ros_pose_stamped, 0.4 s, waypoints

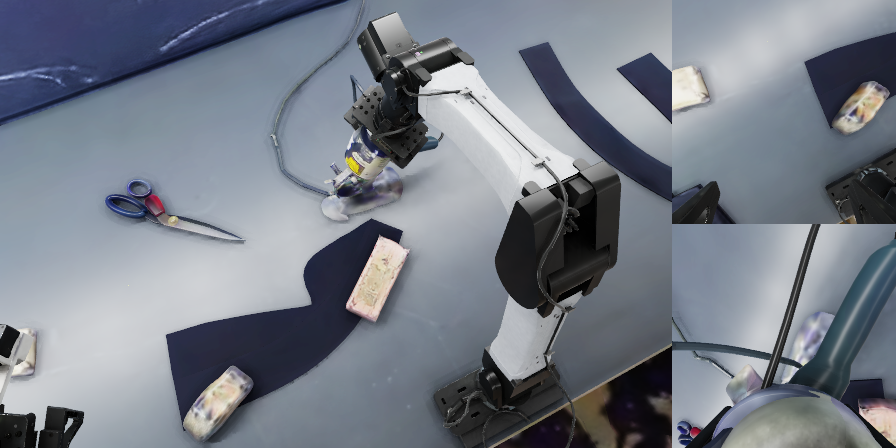R 424 -218 142, 27 4 -96, -87 -43 -26, 76. L 215 338 223, 25 -16 -95, -50 -87 1, 94. Camera 66 25 801, 35 -16 -92, -42 -91 0
right_pose: {position: {x: 0.4239, y: -0.2183, z: 0.1421}, orientation: {x: -0.838, y: 0.528, z: -0.106, w: 0.091}}
right_gripper: {position: 0.0762}
left_pose: {position: {x: 0.2148, y: 0.3383, z: 0.2228}, orientation: {x: 0.956, y: -0.253, z: 0.144, w: 0.043}}
left_gripper: {position: 0.0937}

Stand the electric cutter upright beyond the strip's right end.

right_pose: {position: {x: 0.4242, y: -0.2267, z: 0.1330}, orientation: {x: -0.832, y: 0.537, z: -0.124, w: 0.067}}
right_gripper: {position: 0.0946}
left_pose: {position: {x: 0.2147, y: 0.3382, z: 0.2228}, orientation: {x: 0.956, y: -0.253, z: 0.144, w: 0.044}}
left_gripper: {position: 0.0944}
